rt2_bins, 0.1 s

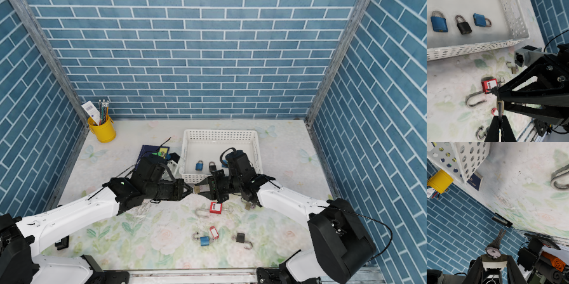R 262 -18 153, 18 83 -53, -80 -19 -57, 29. L 248 16 167, 33 -69 -65, -33 -73 60, 4. Camera -130 -51 868, 64 -2 -77, -1 -100 1

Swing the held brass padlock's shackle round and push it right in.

0 129 127 128 128 128 128 255 125 132 130 129 129 127 169
